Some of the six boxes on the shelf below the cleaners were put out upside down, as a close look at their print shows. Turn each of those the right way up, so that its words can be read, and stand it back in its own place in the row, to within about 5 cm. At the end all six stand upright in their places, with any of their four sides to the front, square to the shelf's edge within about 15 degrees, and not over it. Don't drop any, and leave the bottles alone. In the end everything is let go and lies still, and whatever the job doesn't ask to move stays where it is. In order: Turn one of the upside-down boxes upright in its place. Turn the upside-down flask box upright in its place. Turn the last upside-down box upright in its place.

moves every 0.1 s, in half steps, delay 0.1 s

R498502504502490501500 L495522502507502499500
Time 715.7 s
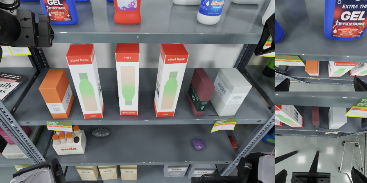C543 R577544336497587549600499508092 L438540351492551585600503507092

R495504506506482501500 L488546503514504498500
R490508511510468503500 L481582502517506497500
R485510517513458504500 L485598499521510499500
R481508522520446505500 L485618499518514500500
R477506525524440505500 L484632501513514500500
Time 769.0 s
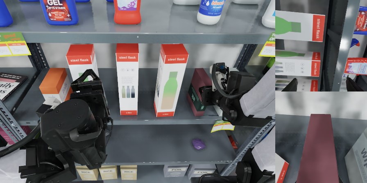C543 R567610380488543589599498514033 L472568336483497599493400496070

R501502498499500502483
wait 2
R500478504504500500490 L506500496501504498500
R502452510511500501490 L514498494499508497500
R497440496507504503490 L522498486499514497500
R494430484505508504490 L526492484502516492500
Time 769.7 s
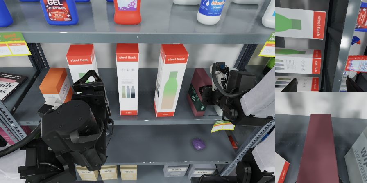C543 R567609378488546588599500513033 L474569336488498599495400497070

R488424470501514507490 L529486481503518488500
R486424460497518510490 L531488482503518490500
R486428451494524513490 L532490480503520490500
R489428448494528513490 L533490478503522490500
R489420450498530514490 L534490476502524492500
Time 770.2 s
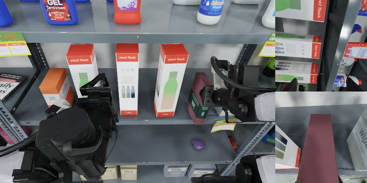C543 R562603362494562578600507502033 L483567331506496600488401497070

R489412455501532516490 L534492474501524494500
R483410456506532520490 L536494475501524494500
R481412456507532523490 L539494474499524493500
R476412457510530529490 L539492474499524493500
R472412462514530536490 L539490474501526494500
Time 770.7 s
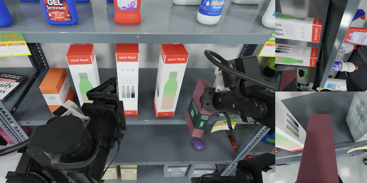C543 R557595349497569572598515490033 L490567326520496598486401499070

R462412468521530548490 L540486477501526494500
R458412473524528556490 L539484479501524494500
R452408479529526569490 L538482481501524494500
R447404486533526580490 L539482483501522494500
R443398490534522592490 L539478488503518495500
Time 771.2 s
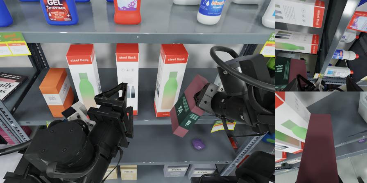C543 R545582341482557580586548485033 L496567323533496594486401501070

R443398495535522599490 L537476491503516495500
R451412492527516600490 L532476498501512498500
R457432488519512594490 L527474504501508498500
R468442484513506584490 L521472512502502496500
R474448481509500573490 L515476519503498499500
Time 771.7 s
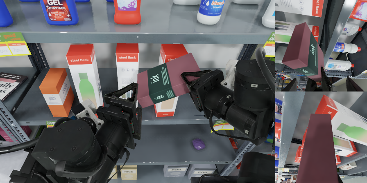C543 R529561337456515589532595500033 L502566323538496592487401500070

R493470488504502546490 L511478514
R504488497500504522490 L507478508
R508498502500504509490 L507478503
R508496502503504508490 L505478504
R506496501504502506490 L505478504
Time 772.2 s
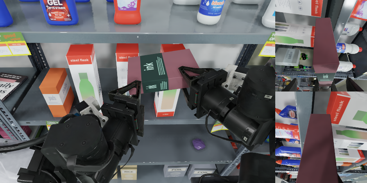C543 R528559336455509589518598500033 L502565324538495593488401500070

R506494501503502504490 L503478504
R506494501 L504484502
R504494502 L502492501
R502496501 L500496500
hold
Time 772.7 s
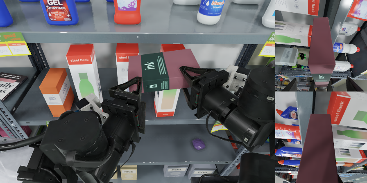C543 R528558336455507589517599500033 L503563324538494592487401500070

hold
hold
L500498509
L503498517
L508498526498502499500
L515502529
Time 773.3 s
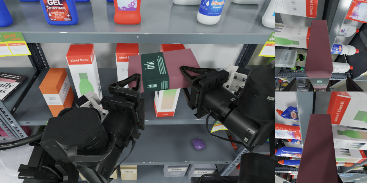C543 R528558336455507589517599501033 L502562327536494593487401499070

L519504529495506497500
L522504528495508497500
L521504526495508496500
L517504524495508496500
L517504519495508496500
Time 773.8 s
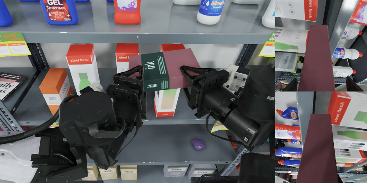C543 R529558336455507589517598501033 L504563335536496593488401501070

L515500516496508494500
L512502508498506495486
L510502503498504495486
L507502499497504496493
hold
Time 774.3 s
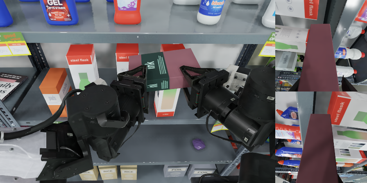C543 R529558336455507589517598501033 L506563336538496592488401501056

hold
hold
L499502502499500497460
L499502502499500497460
L498500499501500498482
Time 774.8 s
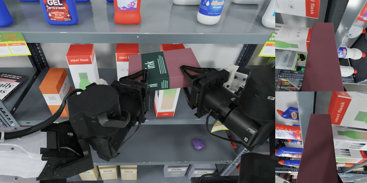C543 R529558336455507589517599501033 L506563336539497592487401502030

L498500499501498498487
L498500499500498500487
L498500499500498500487
hold
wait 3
R500500500500500500537
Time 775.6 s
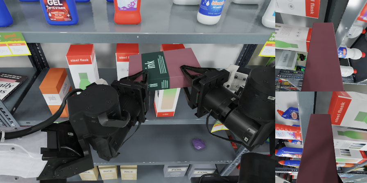C543 R529558336455507589517599501033 L506563336539497592486401502030

R500500500500500500537
R500500500500500500524
hold
hold
hold
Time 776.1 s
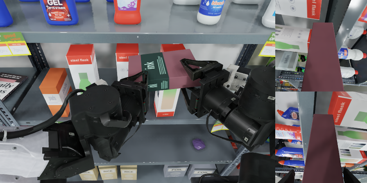C543 R529558336455507589517599501069 L506563337538498592487401503030

R507500486
R514498471
R527498453
R538494445499506502500
R544484455502512505500
R551476473502520510500
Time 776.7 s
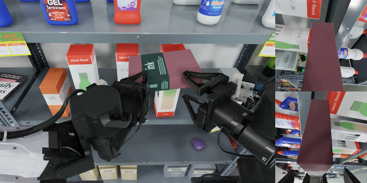C543 R529559324446509584520598503069 L506563336538498592487401503030

R538478496507532486500 L518510509497494505490
R519480507510540465500 L539520516496488513490
R510468511514534449500 L566538519496490531490
R508456506514522449500 L583546516498494546490
R521434512511514454500 L598550509504504557490
